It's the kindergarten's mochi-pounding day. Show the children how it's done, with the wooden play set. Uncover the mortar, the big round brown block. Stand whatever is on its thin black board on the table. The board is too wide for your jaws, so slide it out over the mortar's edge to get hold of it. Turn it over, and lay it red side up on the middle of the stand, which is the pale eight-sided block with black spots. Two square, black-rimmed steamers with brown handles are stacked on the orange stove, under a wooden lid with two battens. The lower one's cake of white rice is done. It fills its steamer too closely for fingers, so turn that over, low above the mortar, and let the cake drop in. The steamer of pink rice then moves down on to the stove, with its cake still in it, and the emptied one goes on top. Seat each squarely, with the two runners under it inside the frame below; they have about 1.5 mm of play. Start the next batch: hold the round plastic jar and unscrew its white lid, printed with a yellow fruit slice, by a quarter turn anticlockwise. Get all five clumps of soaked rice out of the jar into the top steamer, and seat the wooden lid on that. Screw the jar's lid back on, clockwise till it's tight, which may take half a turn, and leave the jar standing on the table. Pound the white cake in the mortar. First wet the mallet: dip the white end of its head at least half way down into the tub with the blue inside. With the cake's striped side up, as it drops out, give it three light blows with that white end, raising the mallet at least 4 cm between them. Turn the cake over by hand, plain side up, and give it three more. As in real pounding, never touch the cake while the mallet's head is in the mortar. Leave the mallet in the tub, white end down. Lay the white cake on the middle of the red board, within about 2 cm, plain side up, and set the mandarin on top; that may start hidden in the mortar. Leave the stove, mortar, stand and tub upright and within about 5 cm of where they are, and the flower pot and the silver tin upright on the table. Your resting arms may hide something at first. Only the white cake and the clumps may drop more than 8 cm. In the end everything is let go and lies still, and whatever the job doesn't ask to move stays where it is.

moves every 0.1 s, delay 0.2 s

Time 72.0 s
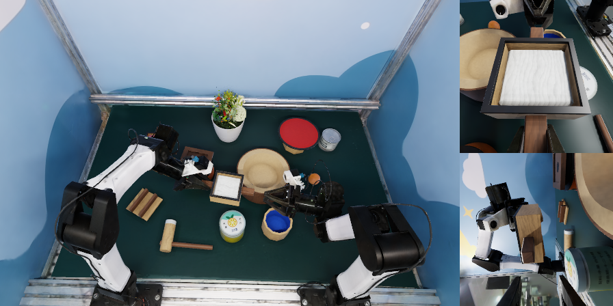C556 R530690336402501520500600493037 L487689343581556484481499402020

R497490503508499501500
R498492502506499501500
R499496500504500500500
hold
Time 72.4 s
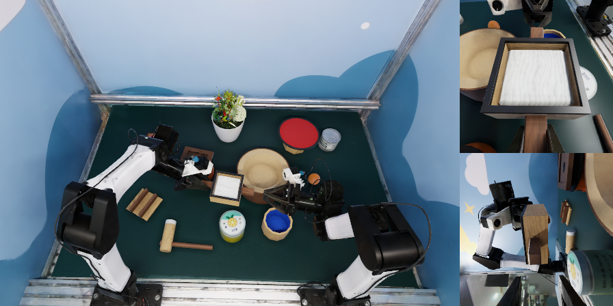C556 R530688336402499519499600498037 L487689343581556484481499402020

hold
hold
R493502503498502500500
R486504506497503499500
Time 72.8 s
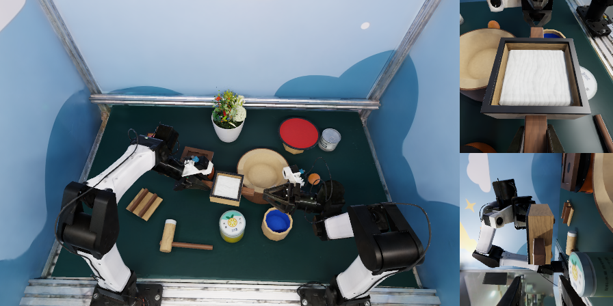C556 R530687336402498519499600501037 L487689343581556484481499402020

R478504508497503499500
R478503511497504499500
R481504512497504500500
R486505512497505500500
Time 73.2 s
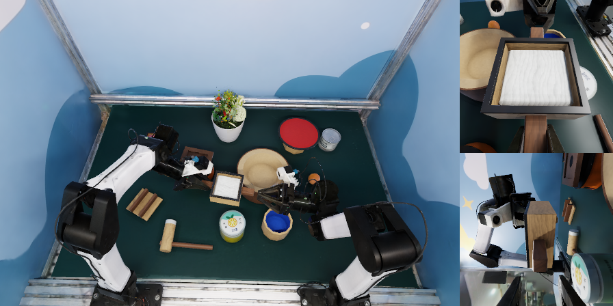C556 R524687336401499517499600501037 L487689343581556484481499402020

R489505511497505500500
R490501510499504500500
R491500509499503500500
R492501509499503500500
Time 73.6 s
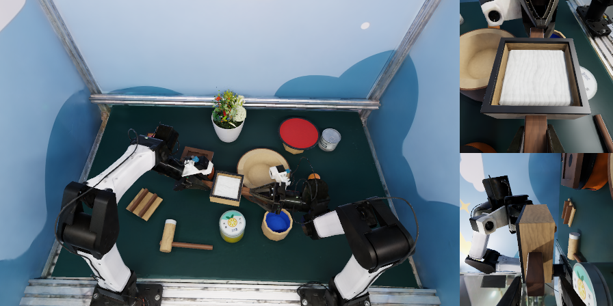C556 R519688337402500517499600499037 L487689343581556484481499402020

R494503508498503500500
R496502505499502500500
R498499502500500500500
R499499502
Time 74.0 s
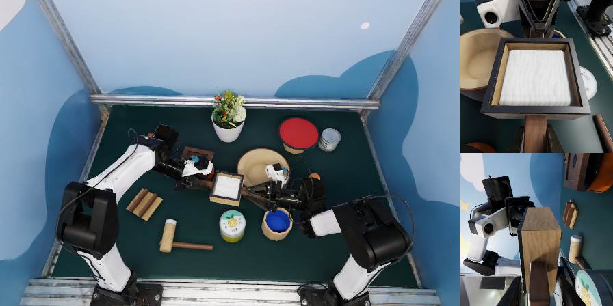C556 R516687338402499518499600500037 L487689343581556484481499402020

R499499502
R500499502
R500499502
R500499502
R500500502
R500499502
hold
R500500501500501500464
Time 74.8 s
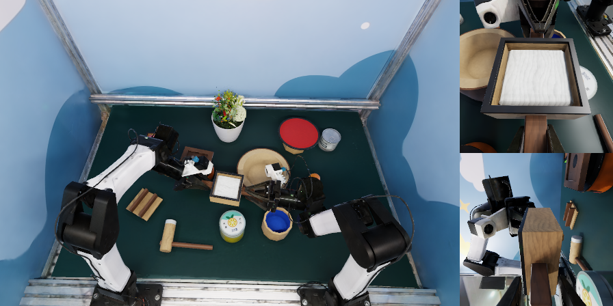C556 R516687338402499518499600500037 L487689343581556484481499402020

R500500500500501500464
R500500501500501500486
R500500500500501500486
R500500500500501500486
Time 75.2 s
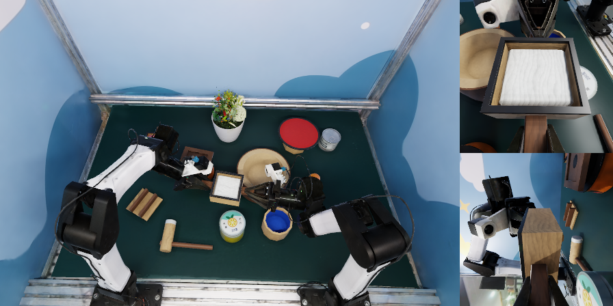C556 R516687339402499518499600500015 L487689343581556484481499402020

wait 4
L500499500499500500533
L500499500500500500533
L500499500500500500526
R501498499
R501497498
R501497498502498501490
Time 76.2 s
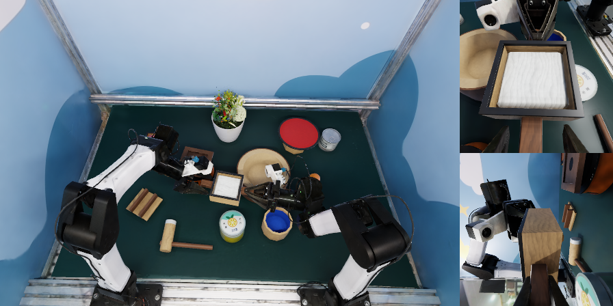C556 R515688339402500519500600498016 L487689343581556484481499402051

R501497498502498501490
R501497499
R500497499
R500498499
hold
L489493503500499500500
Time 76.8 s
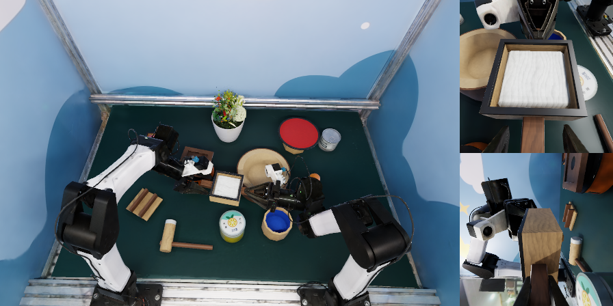C556 R515687339402500519499600500016 L487689343581556484481499402051

L478487506500498500500
R508496506500502500490 L465483507500496503500
R516491511500503500490 L458483505500495506500
R517489512501503500490 L464489498498496507500
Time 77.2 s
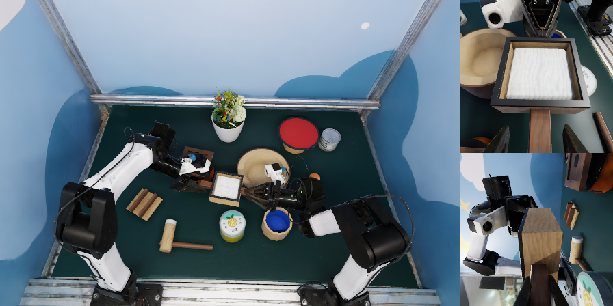C556 R515687338402499518499600501016 L484686345582556486483500401051

R523487517501505500490 L464499492495494510500
R526486521501505500490 L462506489493491512500
R527487523501506500490 L463510490492490512500
R529492526501507500490 L464512494493487512500
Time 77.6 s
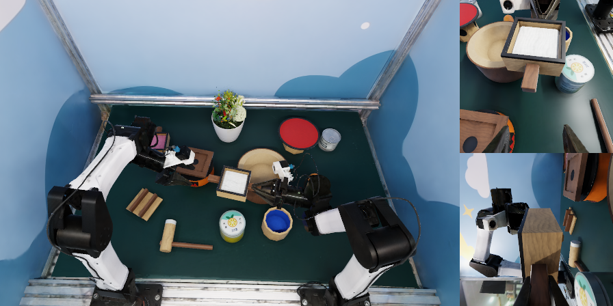C556 R522686342403499522499600501016 L473682347580559492491500400051

R529497526501507500490 L466515496493486512500
R528500525500506500490 L468516499494485511500
R529508528499507500490 L470517504496484509500
R528513528498507500490 L473518507497482507500
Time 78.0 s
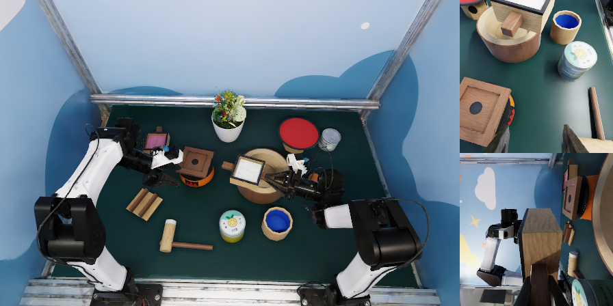C556 R533684350405498531499600503016 L463682347576565501503497400051

R525514525499506500490 L477518507497483506500
R522514523499506500490 L478520511499479505500
R519514521500505500490 L477521515501476503500
R511509514500503500490 L476522519502473502500
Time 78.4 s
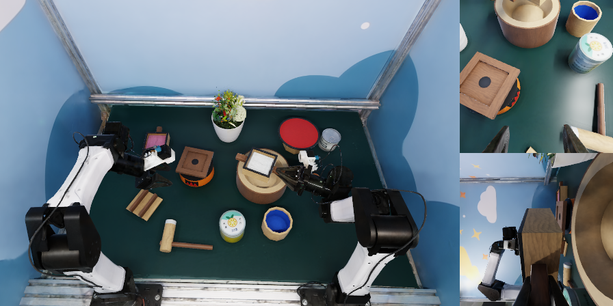C556 R542688358408499539499600501016 L456684348572569511519496402051

R506504509 L475521524503471502500
R501499504 L475519527504470501500
R500497503 L474519527504469501500
R500498503 L472517528505469501500
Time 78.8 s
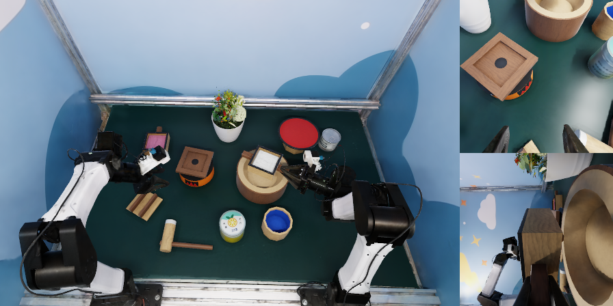C556 R546692362410499543499600500016 L452690350567568528542496409051

R500499503 L471516529506469501500
R500499503 L473515530507469501500
R500500502 L476514529507469501500
L475513530508469502500
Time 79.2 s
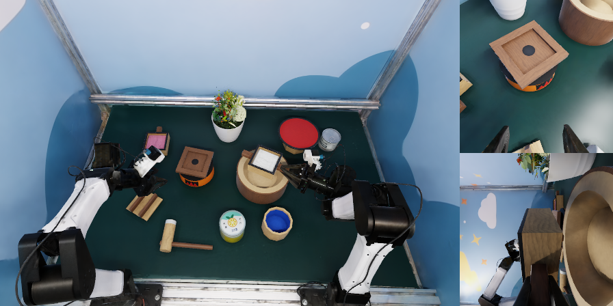C556 R546691362409499542499600501016 L447696355558567546564496424051

R500502501 L472510530508468502500
R500502500 L471511530508468502500
R500502500 L470512529508467501500
R500502500 L470512528509467501500
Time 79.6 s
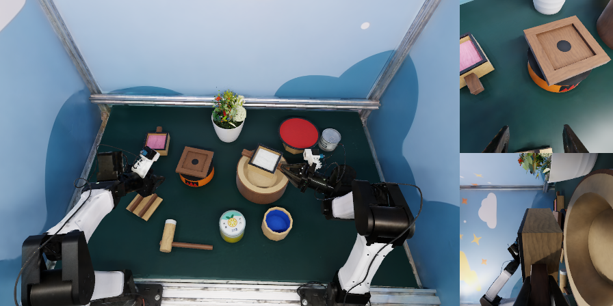C556 R546691362409498542499600502016 L442701360544566561582497443051

L469514528508467501500
L469513528508467501500
L469510529509467501500
L472507530509472501500
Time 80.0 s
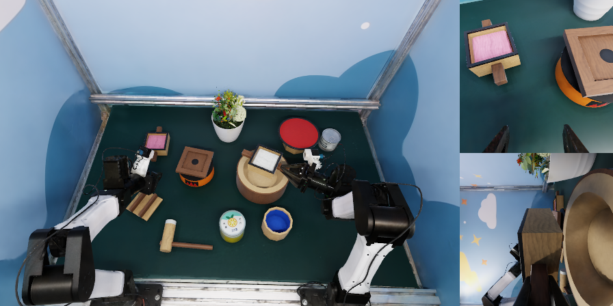C556 R546691362409499542499600501016 L437706365527564572594498467051

L475505530509477501500
L478503529509481501500
L483498527509485502500
L486494526509489502500
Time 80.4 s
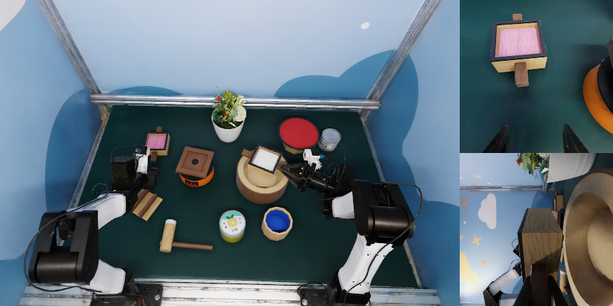C556 R546691362409499542499600501016 L432712371511563577599498488051

L488492525509491502500
L489494523508493502500
L490497520506494503500
L491497519506494503500
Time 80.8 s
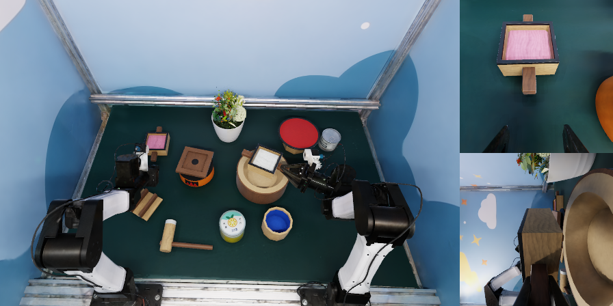C556 R546691362409499542499600501016 L431714376506561579600497494051

L491497519506494503500
L492496517506494502500
L492495514506495502500
L492494512506495503500
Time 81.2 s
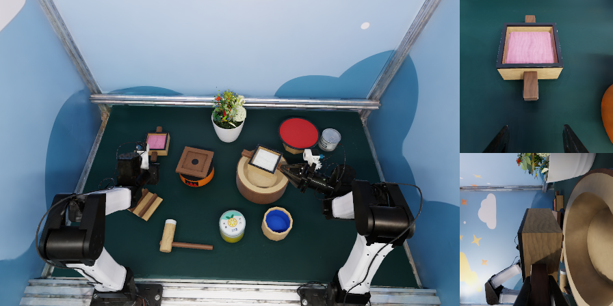C556 R546691362409499542499600501016 L430715378505561579600497495051

L492493512506495503500
L492494511505495503500
L492494511505495503500
L493494510505496502500
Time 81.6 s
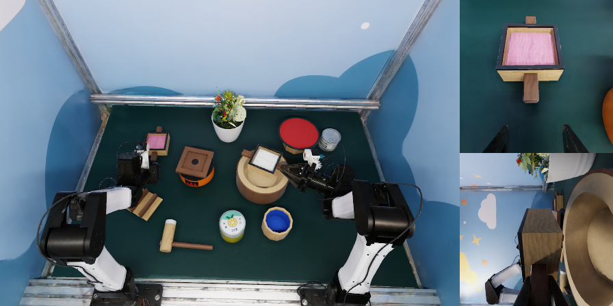C556 R546691362409499542499600501016 L430715379505560580600497496051

L495495507504497502500
L497496505503499501500
L499497503
hold
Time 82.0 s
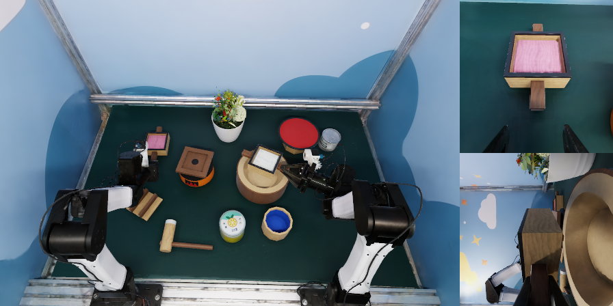C556 R546691362409499542499600501016 L428714381501558582600499499051

hold
L500502499
L500502499
L500502499
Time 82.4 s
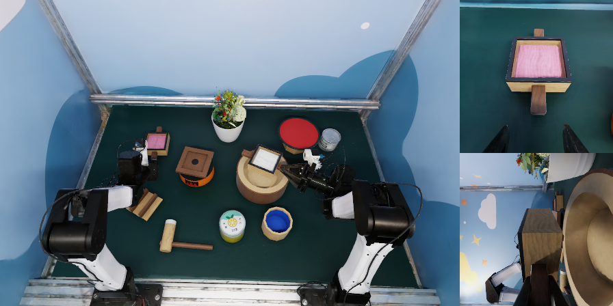C556 R546691362409499542499600501016 L428713382500556583600500500051

L501501499
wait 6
R500500500521500491490 L501506505
R500500500541500482490 L501511511
R500500500551500478490 L501514518
R500500500550501479490 L501512520
R500500500544501481490 L501507520
R500500500537500484490 L501503517503501500500
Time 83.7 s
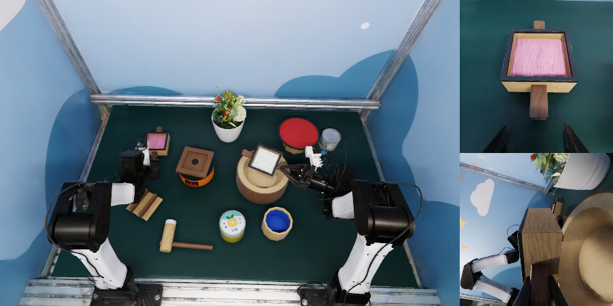C556 R546691362409499542513594531016 L428718385500559581600500500051

R500499500528500488490 L501500513
R500499500527500489490 L501500511
R500499500527500489490 L500500510
R500499500529500488490 L501502510
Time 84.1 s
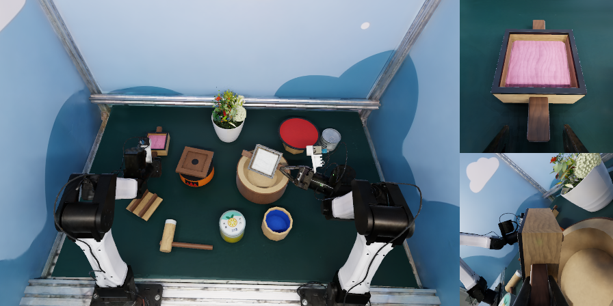C556 R546691362409499542526576560016 L428721389501559581600500500051

R500498500530500487490 L501503510
R500498500530500487490 L500503510
R500498500524500490490 L500501508
R500498500537501484490 L501499506
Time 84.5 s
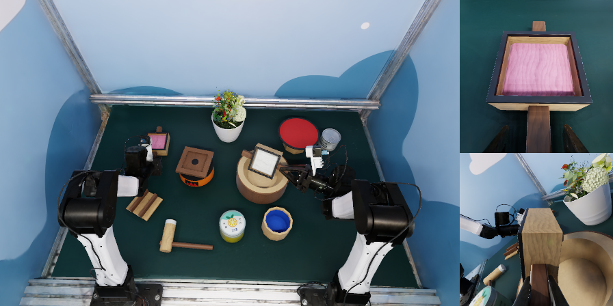C556 R546691362409499541534555576016 L428722392501558581600500500051

R500498500551501478490 L501498504
R500498500563501473490 L501497503
R500498500569501470490 L501498503
R500498500573500469490 L501498503
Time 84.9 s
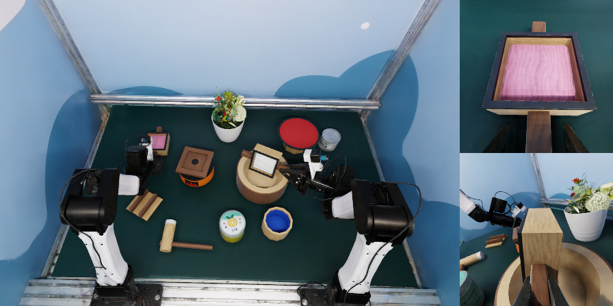C556 R546691362409500541540518590016 L428723393501558581600500500051

R500498500574500468490 L501499502
R500498500575500468490
R500499500575501467490
R500499500575501468490
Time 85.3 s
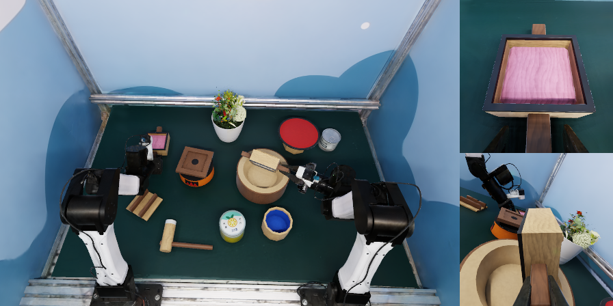C556 R546691362409500541534447577016 L428723393501557582600500500051

R500499500575501468490
R500500500553500477490
R500501500532500485490
R500502500515500493490
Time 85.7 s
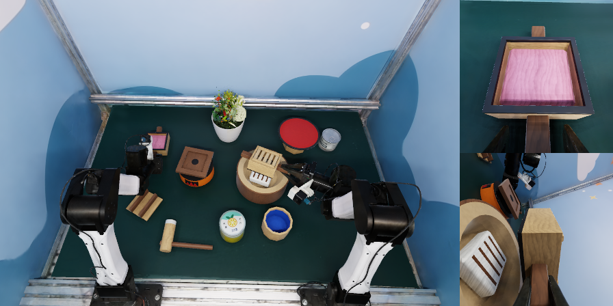C556 R546690362409500542509402520016 L429722393501557582600500499051

R500502500506500496490
R500502500
R500502500
R500501500477500509490
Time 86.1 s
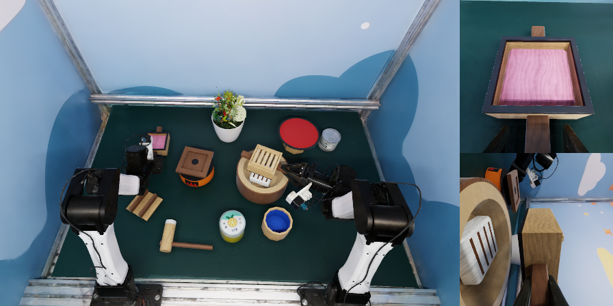C556 R546690362409501542499400499016 L429722393501557582600500499051

R500500500457500518490
R500499500440499526490
R500498500431499530490
R500498500426499532490
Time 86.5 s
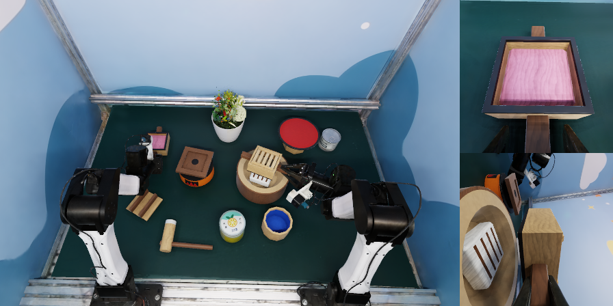C556 R546691362409501542507402519016 L429722393501557582600500499051

R500498500424500533490
R500498500423500533490
R500498500423500533490
R500498500423500534490
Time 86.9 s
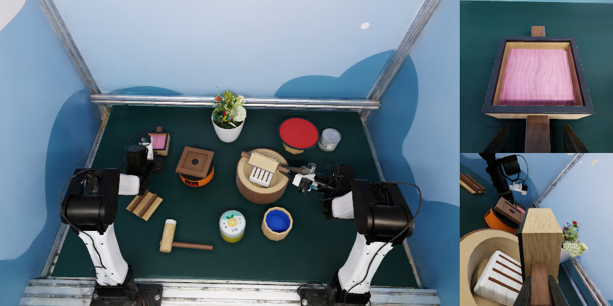C556 R546691362409501541533440573016 L429722393501557582600500499051

R500497500423500534490
R500497500423500534490
R500497500424500534490
R500497500424499534490
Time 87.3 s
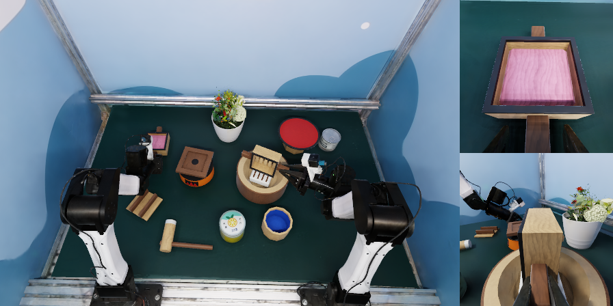C556 R546692362409500541541515590016 L429722393501557582600500499051

R500497500424500533490
R501497500425500533490
R500497500425500533490
R500496500446500524490
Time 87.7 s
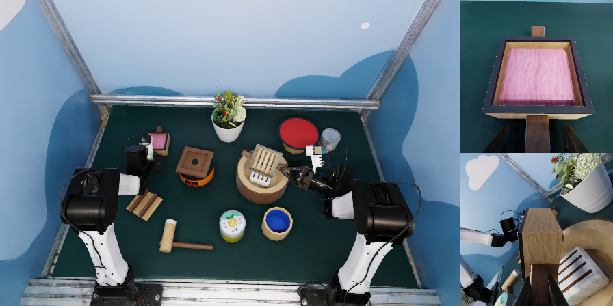C556 R546692362409499542524582553016 L429722393501557582600500499051

R500496500467500515490
R501496500483500508490
R500496500492500504490
R500496500496500502490
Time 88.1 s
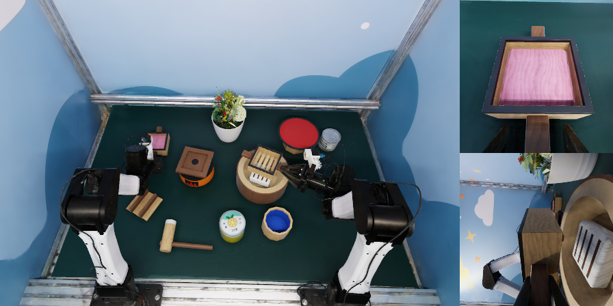C556 R546692362409499542502600505016 L429722393501557582600500499051

R500496500
R500496500
R500495500
R500495500
